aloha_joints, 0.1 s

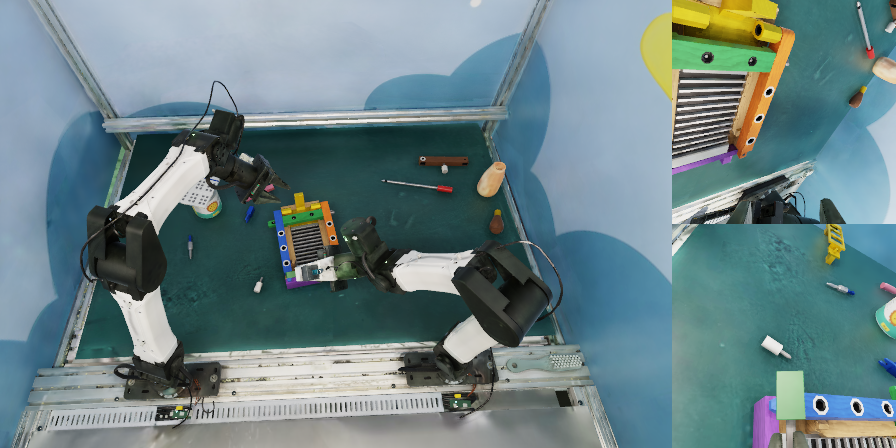R joints 43 85 32 17 -33 -52, 207 12 109, 13 86 -49, 89 12 44, 4. L joints -19 109 97 -57 40 -57, 370 62 198, 5 -69 -72, 48 -61 62, 34. Camera -196 -40 946, 54 -3 -84, -5 -100 0
[-0.332, 1.902, 1.695, -1.003, 0.701, -0.988, 0.38, 0.755, 1.482, 0.558, 0.304, -0.579, -0.910, 0.05]

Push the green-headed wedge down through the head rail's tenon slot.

[-0.302, 1.854, 1.724, -0.964, 0.982, -1.066, 0.38, 0.638, 1.482, 0.543, 0.732, -0.475, -0.864, 0.00]
